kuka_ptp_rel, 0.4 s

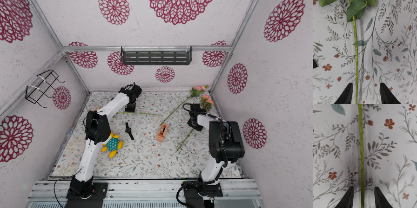R joints -1 106 60 -25 15 36, 380 -352 18, 32 -26 -91, -63 -77 0, 32. L joints -25 141 131 -67 -21 -115, 502 136 77, 34 25 -91, 94 -1 35, 41. Camera -61 -60 797, 64 -1 -77, -1 -100 0

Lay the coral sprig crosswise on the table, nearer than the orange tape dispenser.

R: PTP_REL {A1 0.08, A2 0.00, A3 0.00, A4 0.00, A5 0.00, A6 0.00}
R: GRIP(31.9)
L: PTP_REL {A1 -0.02, A2 0.13, A3 0.12, A4 -0.04, A5 0.01, A6 0.16}
L: GRIP(42.0)
